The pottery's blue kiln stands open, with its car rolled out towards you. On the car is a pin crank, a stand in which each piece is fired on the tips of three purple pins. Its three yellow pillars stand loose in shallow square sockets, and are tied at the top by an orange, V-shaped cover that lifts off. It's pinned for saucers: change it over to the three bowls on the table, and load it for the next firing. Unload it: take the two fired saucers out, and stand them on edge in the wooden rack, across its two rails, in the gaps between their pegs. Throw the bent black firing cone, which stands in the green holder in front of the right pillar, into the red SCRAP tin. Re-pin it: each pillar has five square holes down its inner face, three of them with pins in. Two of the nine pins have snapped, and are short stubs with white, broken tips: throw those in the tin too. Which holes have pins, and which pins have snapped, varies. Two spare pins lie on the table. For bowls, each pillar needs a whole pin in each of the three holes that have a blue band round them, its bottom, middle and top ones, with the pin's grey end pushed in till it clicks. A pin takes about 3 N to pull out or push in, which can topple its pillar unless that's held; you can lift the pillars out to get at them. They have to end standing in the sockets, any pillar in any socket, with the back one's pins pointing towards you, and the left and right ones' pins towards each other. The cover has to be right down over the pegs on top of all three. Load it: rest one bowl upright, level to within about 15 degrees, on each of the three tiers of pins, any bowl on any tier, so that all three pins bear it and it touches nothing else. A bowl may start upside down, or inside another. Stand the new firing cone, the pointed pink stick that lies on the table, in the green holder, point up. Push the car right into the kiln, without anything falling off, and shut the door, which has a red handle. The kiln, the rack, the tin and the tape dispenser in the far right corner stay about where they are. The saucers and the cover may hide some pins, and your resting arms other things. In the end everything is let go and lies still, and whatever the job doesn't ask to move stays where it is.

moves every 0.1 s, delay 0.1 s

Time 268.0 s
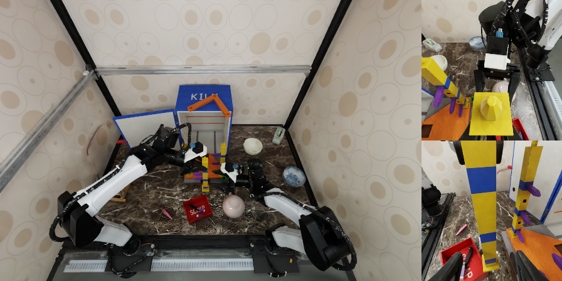C550 R499679343403517517518505598059 L492653343588548501499504400022

R481498502505491502494 L500497499
R482496502506492502494 L500497499
R485493501506493503500 L500497499
R489491502506495503500 L500497499
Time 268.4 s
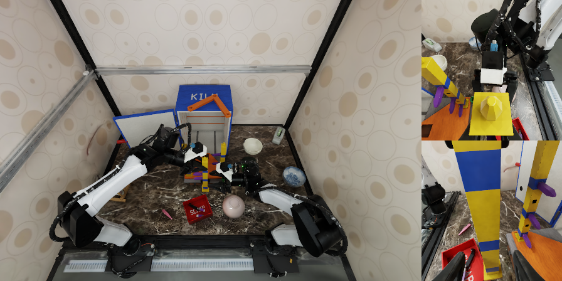C550 R495681344402518510511506599054 L492653343588548501499504400022

R491492502506496503500 L500497499
R491493502506496502500 L500497499
R490494501505495502500 L500498499
R489495502505495502500
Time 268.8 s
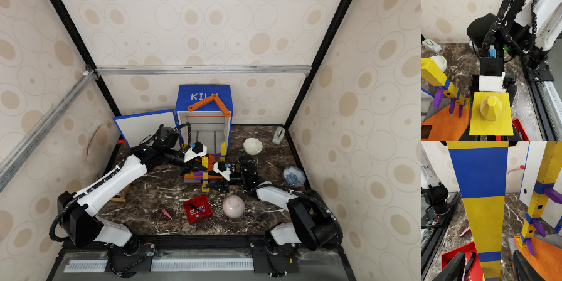C550 R492681344402517505506504600054 L492652343588547501499504400022

R490496501505495502500
R493495501505497502500
R495494501504498502500
R497493501504499502500
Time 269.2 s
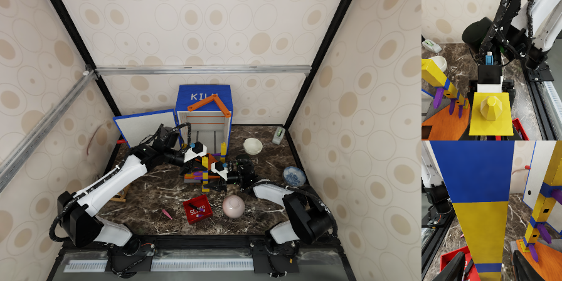C550 R489682344401516501502504600054 L492652343588547500498504400022

R497494502504499502500
R498494502504499501500
R498494502504500501500
R498495502503500501500
